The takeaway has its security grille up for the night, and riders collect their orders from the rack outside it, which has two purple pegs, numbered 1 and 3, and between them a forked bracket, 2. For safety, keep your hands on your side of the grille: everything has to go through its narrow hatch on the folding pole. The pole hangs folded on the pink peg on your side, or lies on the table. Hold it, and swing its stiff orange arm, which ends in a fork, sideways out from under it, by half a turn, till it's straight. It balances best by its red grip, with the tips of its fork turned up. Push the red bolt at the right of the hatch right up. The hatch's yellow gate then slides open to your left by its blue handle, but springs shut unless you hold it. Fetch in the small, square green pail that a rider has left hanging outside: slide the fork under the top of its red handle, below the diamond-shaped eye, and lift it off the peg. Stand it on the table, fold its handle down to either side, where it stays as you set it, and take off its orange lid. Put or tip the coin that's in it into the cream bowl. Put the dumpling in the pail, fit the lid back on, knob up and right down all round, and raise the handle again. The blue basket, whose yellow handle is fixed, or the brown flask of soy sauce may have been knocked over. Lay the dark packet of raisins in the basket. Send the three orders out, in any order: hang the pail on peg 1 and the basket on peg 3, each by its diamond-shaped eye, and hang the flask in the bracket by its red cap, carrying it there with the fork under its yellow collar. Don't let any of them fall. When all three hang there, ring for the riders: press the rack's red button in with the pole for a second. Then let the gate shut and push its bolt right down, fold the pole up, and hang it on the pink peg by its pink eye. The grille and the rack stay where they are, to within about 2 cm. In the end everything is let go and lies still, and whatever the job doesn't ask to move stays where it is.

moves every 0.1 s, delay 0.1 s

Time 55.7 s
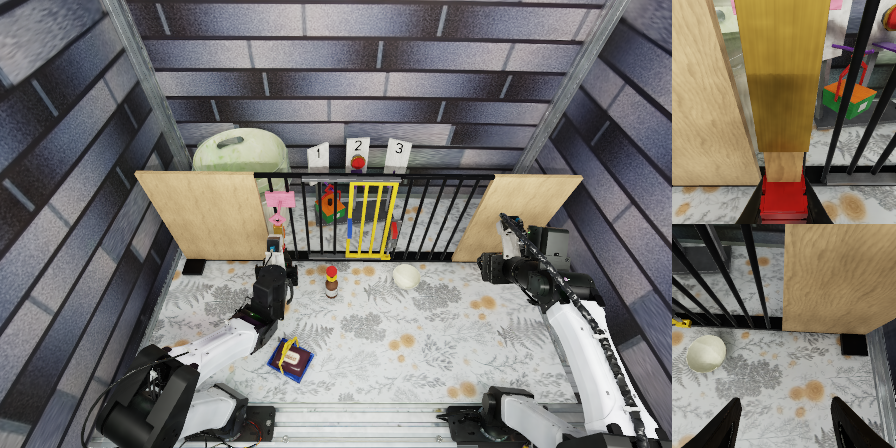C551 R592670360499572570600497505067 L460682374497521598600503503023

L504507472496505507490
L509497470496510510490
L514491468497514513490
L517484466497517516490
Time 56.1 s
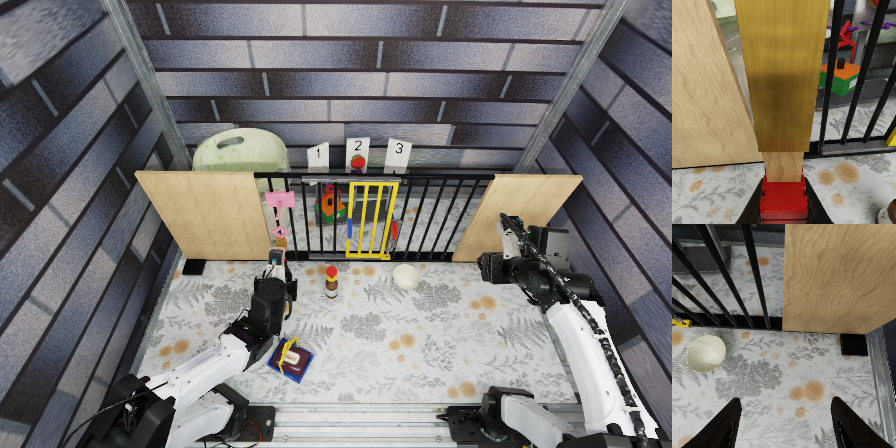C551 R592670360499572570600497505067 L461684365500526597599510497023

L520483465497519518490
L522481466496521519490
L524474467497522519490
L526468468499523517490
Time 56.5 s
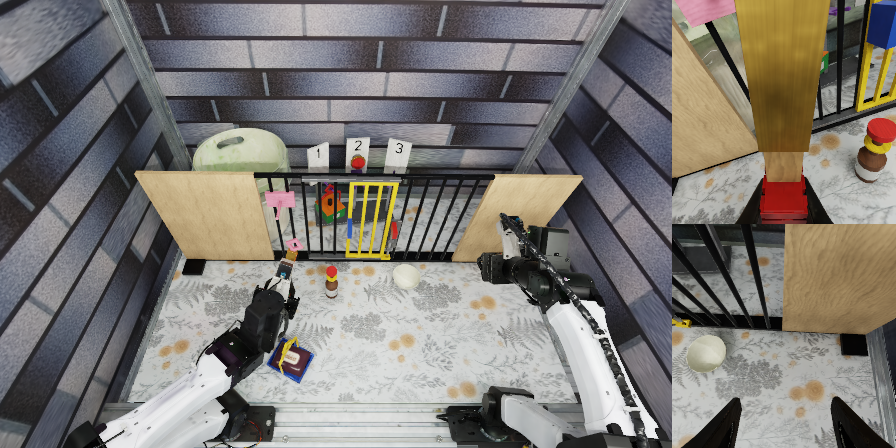C551 R592670360499572570600497505067 L466680353512532594594527479023

L528467467500523517490
L529472469499524517490
L529476471499525517490
L527482475499524517490
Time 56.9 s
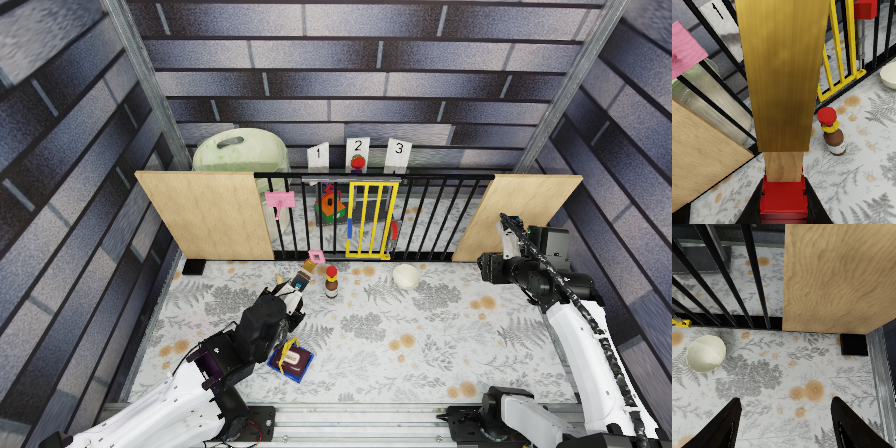C551 R592670360499572570600497505067 L474671343527538589580542458023

L529486478499525517490
L530493482499526517490
L530497486498526517490
L530501487498526517490
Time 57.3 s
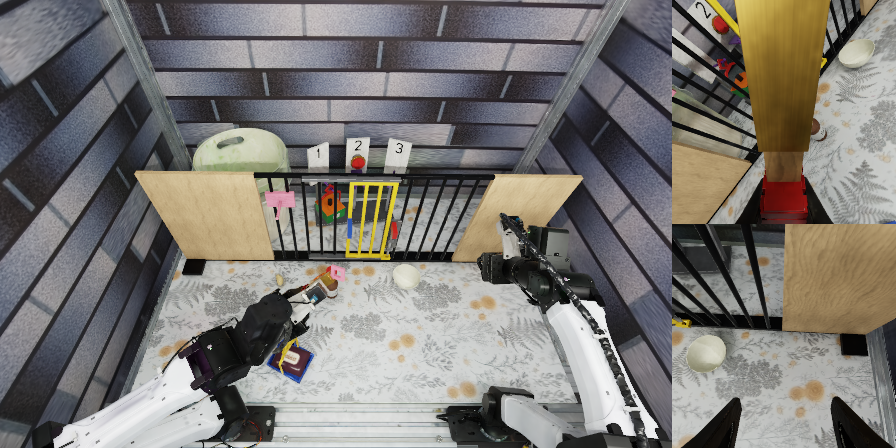C551 R592670360499572570600497505067 L480669336538547580559554440023

L532499487498527517490
L533497487498527516490
L532496487498527515490
L532496488498527514490
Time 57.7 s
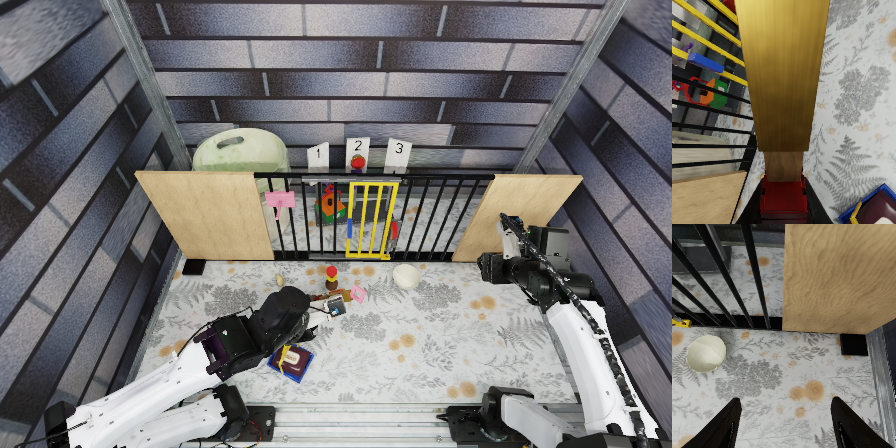C551 R592670360499572570600497505067 L487674333541563567530560426023

L531498487498527515490
L531500487497527515490
L531501486497527515490
L531501487496527515490
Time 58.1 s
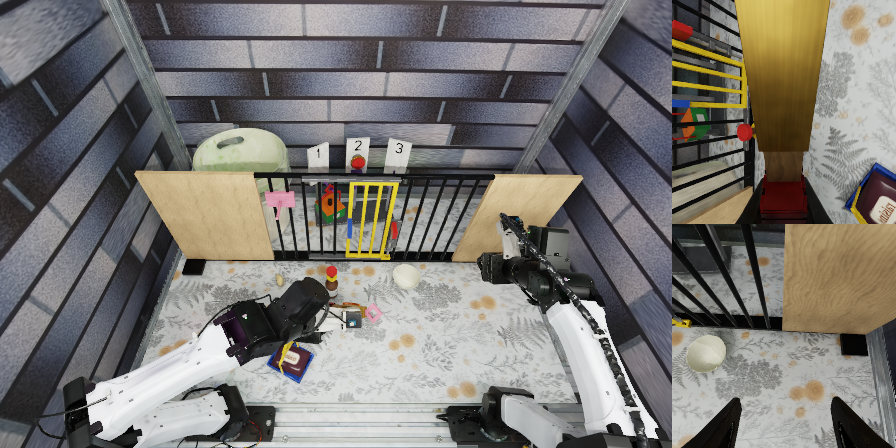C551 R592670360499572570600497505067 L493676330540574554500559419023

L530501486496527515490
L531502487496527515490
L531503487495527515490
L531507490495526515490
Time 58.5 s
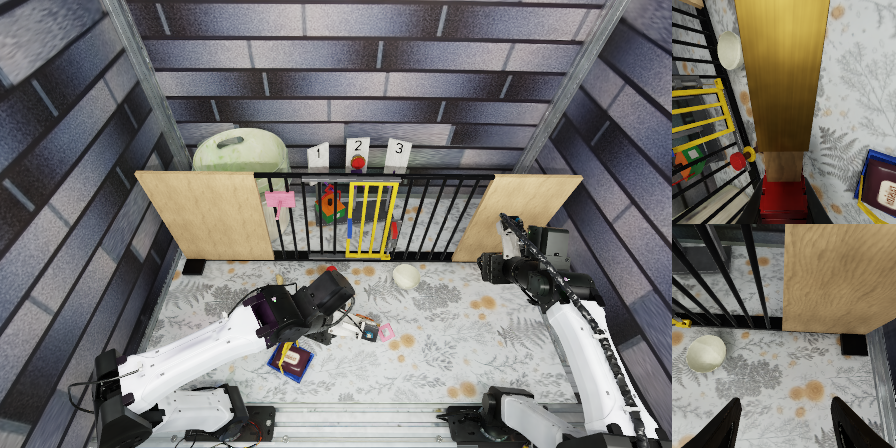C551 R592670360499572570600497505067 L501679328535584542469552420023

L530511492495526515490
L528518496495526516490
L527523500494526516490
L525530505494525516490
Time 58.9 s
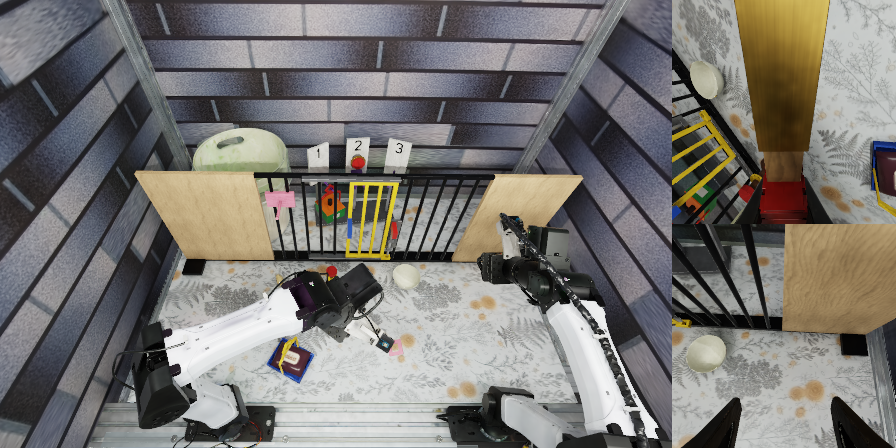C551 R592670360499572570600497505067 L508683328525591531443540428023

L524534508493524516490
L521537510492524517490
L520538511492523517490
L519539513492521517490
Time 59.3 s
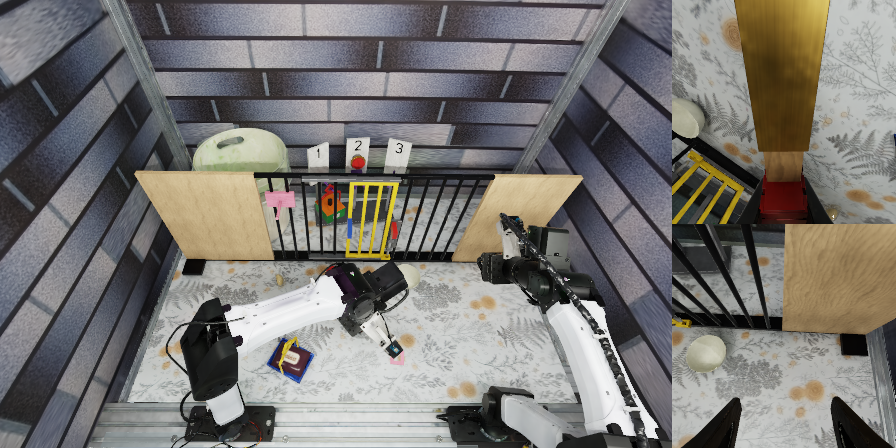C551 R592670360499572570600497505067 L516694332512597523422524442023

L518539513492520517490
L519540514492519516490
L518540516492518516490
L509528509493513512490
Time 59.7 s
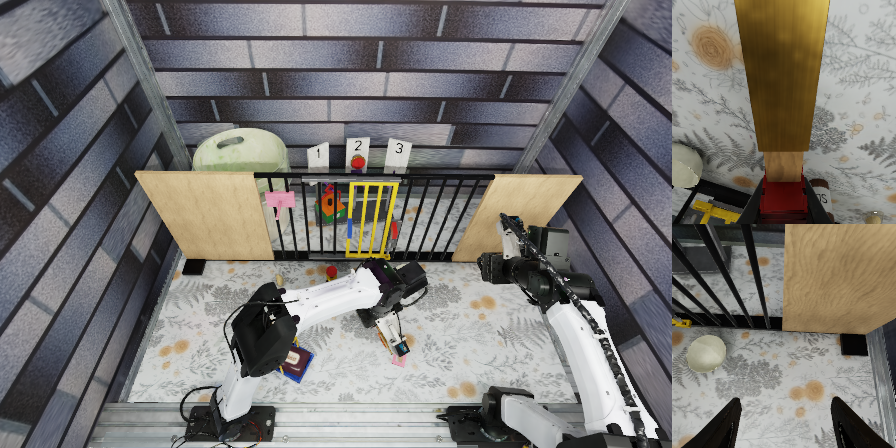C551 R592670360499572570600497505067 L524707338500598518410508457023

L499516501494508509490
L491506494494504506490
L491501493495502504490
L494502494495502503490
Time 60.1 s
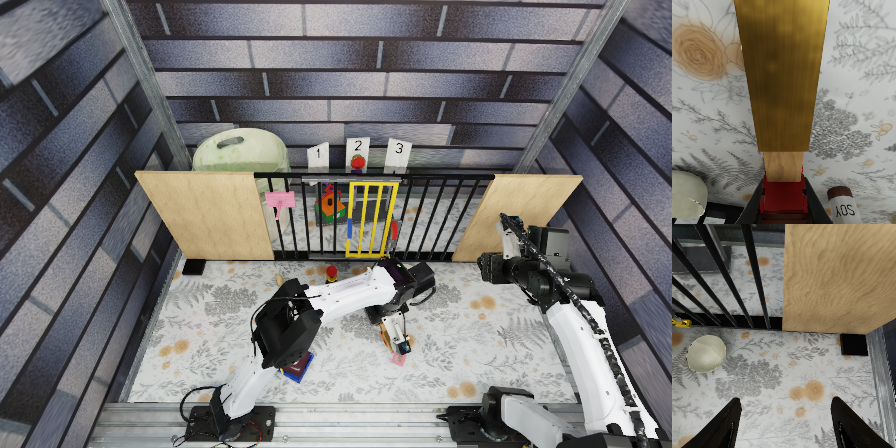C551 R592670360499572570600497505067 L527712341495598517407501463023

L494502494495501502490
L495502494495501502490
L497503495496500501490
L499502496496500500490
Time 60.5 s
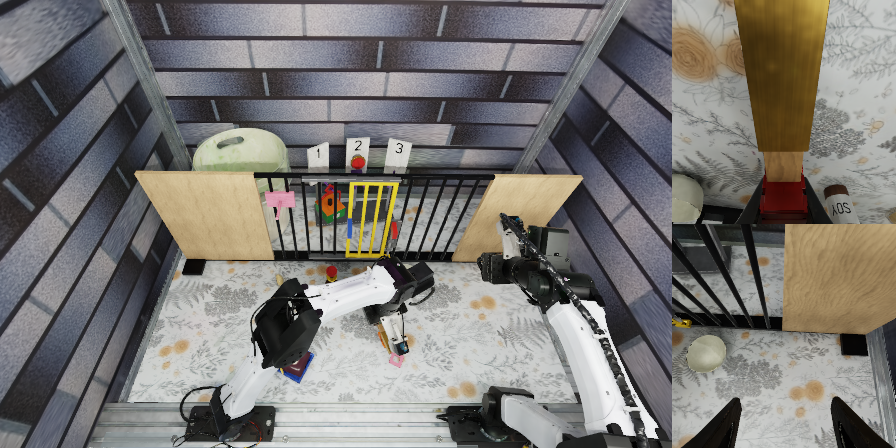C551 R592670360499572570600497505067 L525712341493599515406499465023

L500503497
L501503498
L500503499
L500502500
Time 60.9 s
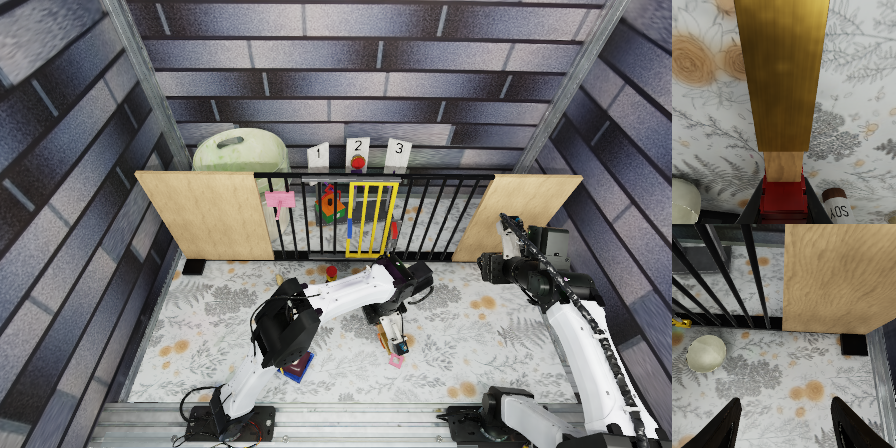C551 R592670360499572570600497505067 L525712340493599512406498465023

hold
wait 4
L501506501
L502512501500500499490
L502511501
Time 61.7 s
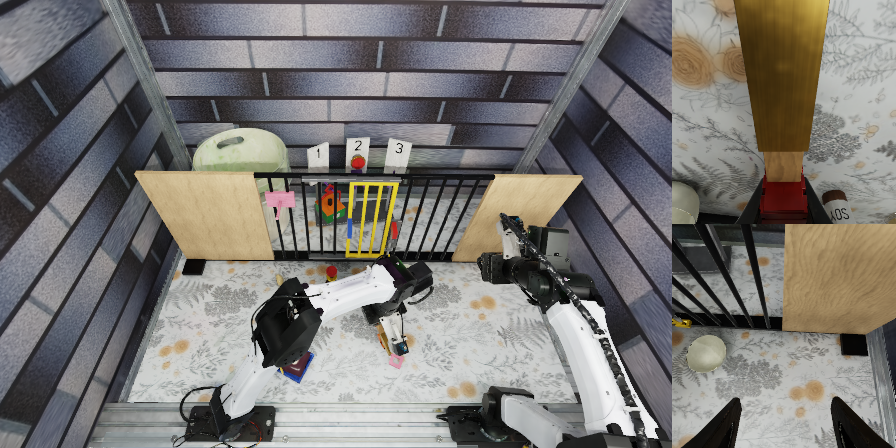C551 R592670360499572570600497505067 L525712340493599512406498465023

L500515500
L498516499
L498517499498500500490
L499513499
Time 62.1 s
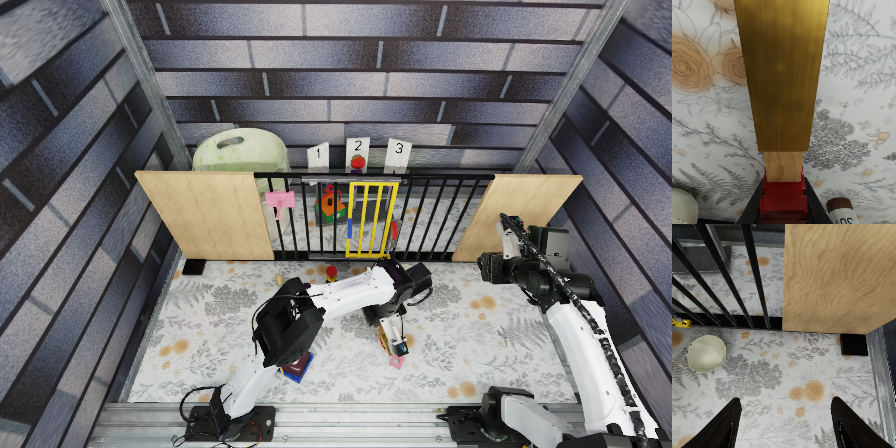C551 R592670360499572570600497505067 L525715340494599512406499465023

L499512499
L498512498
L497514497
L498514498499499500490
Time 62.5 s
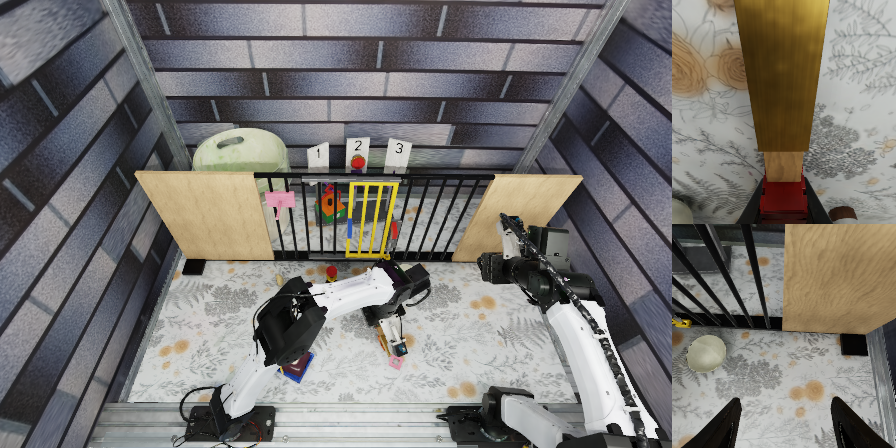C551 R592670360499572570600497505067 L525718340494599511407499464023

L498511498
L499509498
L498507498
L498506498
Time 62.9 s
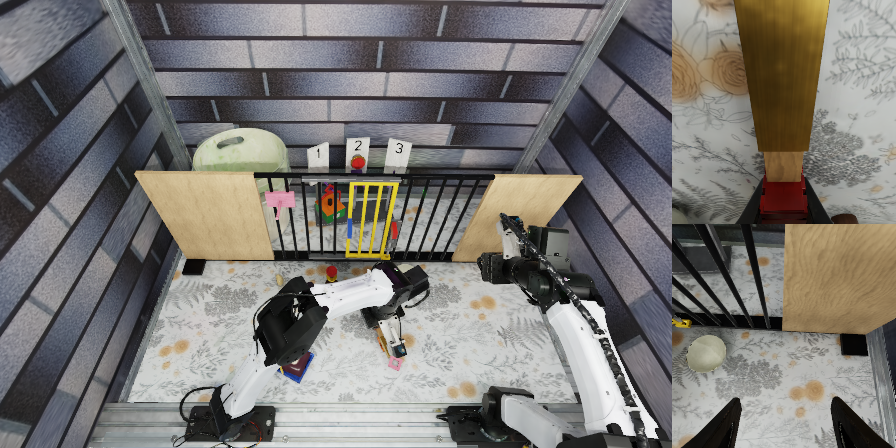C551 R592670360499572570600497505067 L525719340495599511407499464023

L497506498
L497506498
L498505498
L499503499
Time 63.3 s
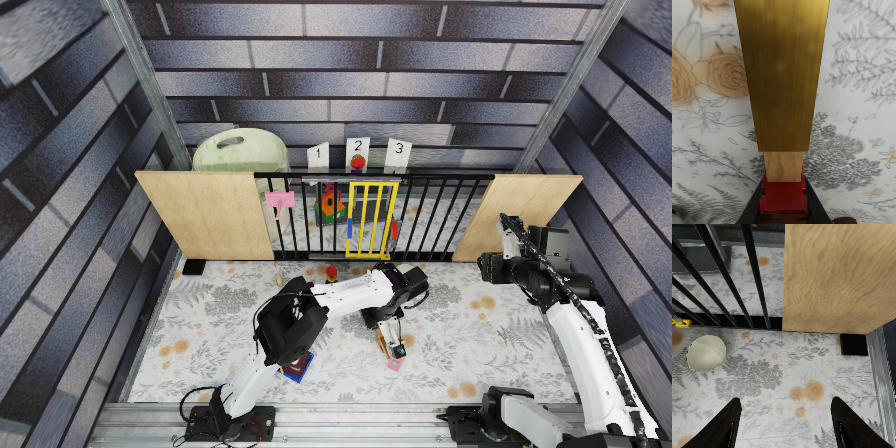C551 R592670360499572570600497505067 L525720340494599510407499464023

hold
hold
L500501500500500500538
L500501499500500500538
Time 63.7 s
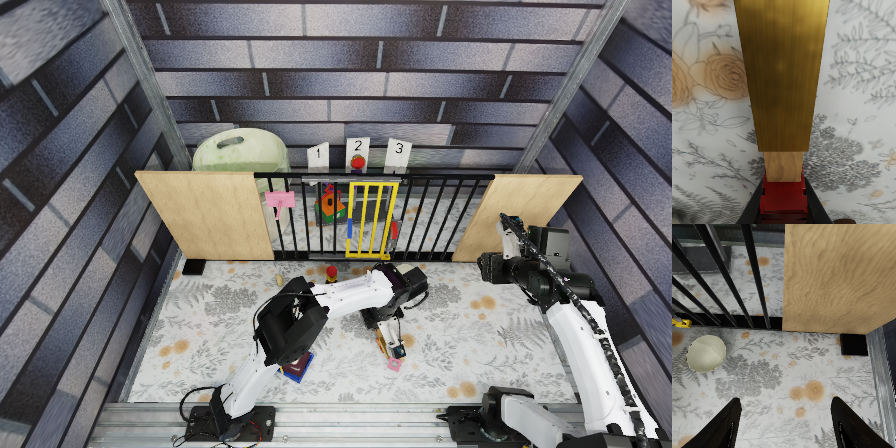C551 R592670360499572570600497505067 L525721340495599510407499464026

L499501499500500500531
hold
hold
hold
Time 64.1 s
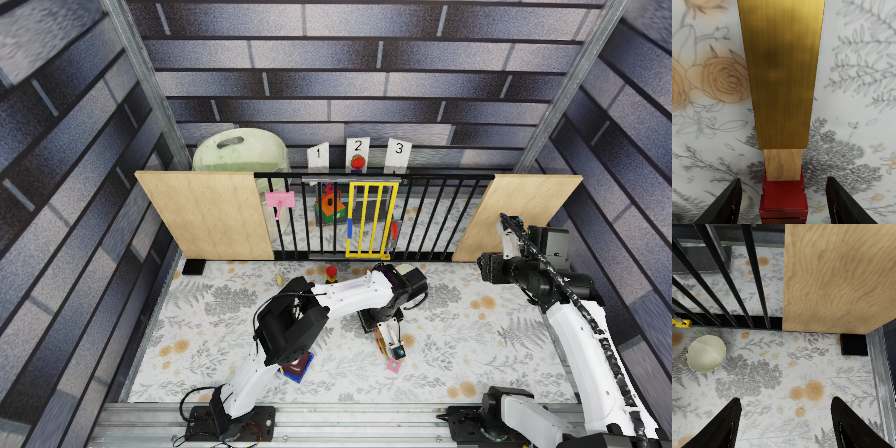C551 R592670360499572570600497505067 L525721340495599510407499464060

L500498500
R485505498505501501493 L497481497499499502500
R470510497510503502493 L493463494498499503500
R453517493512501503495 L495449497499494499500
R450513493514501505500 L497443501501491495500
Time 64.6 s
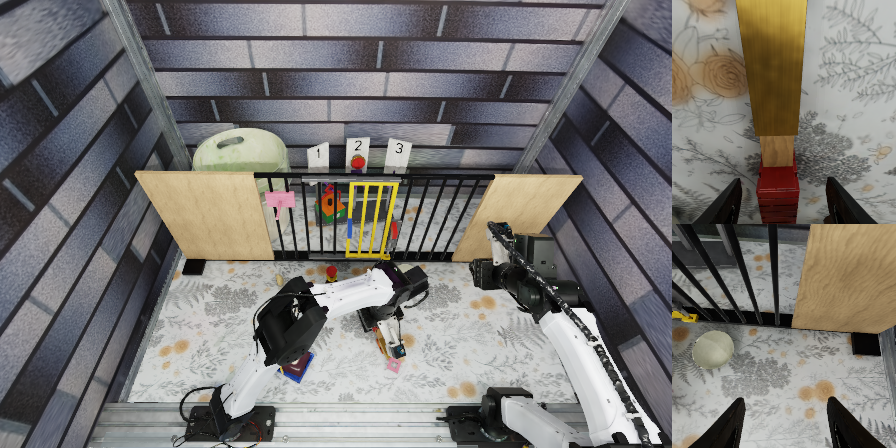C551 R585675358496571571600496509061 L524718339493599509407497463060

R451510495515501506500 L485446504502483492500
R451510496516501506500 L475449507503477490500
R448510496515501507500 L461456508503470489500
R447509496515501508500 L453464507502466489500
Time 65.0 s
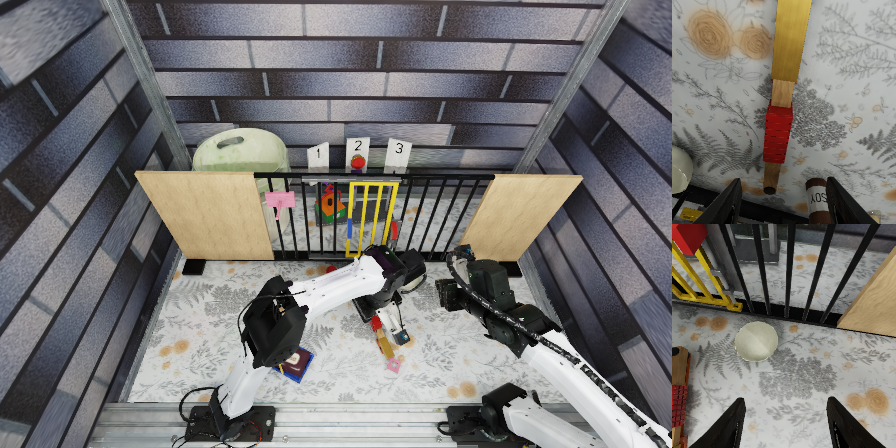C551 R565684352487564576598497519061 L520703342499599511414505449060

R446508496515501510500 L451470507502464489500
R446509496515500510500 L455472510503464488500
R446513494513499509500 L457472511504464487500
R445514492512498508500 L457471511504464486500
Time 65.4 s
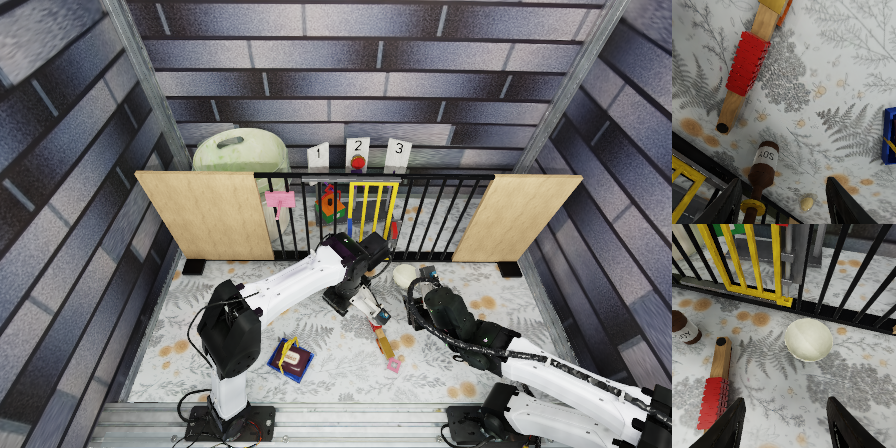C551 R545693347478557579596498528061 L503695344502599513439511422060

R446519490510497506500 L458471511504463486500
R447525487508496504500 L458471511504463486500
R466513494507500504500 L458472511504464486500
R483498501506503506500 L457474510504464486500
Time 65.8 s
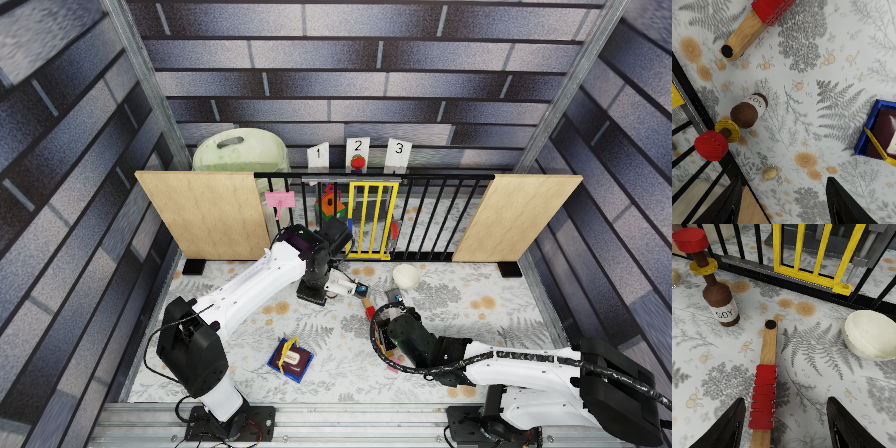C551 R527706340471555579592494538061 L487687348508598519474520405060

R496486507506505508500 L457474510504464486500
R500486506504505506500 L457473509504465486500
R501490505503504504500 L457473510504466487500
R502492504502503503500 L457474510504466488500
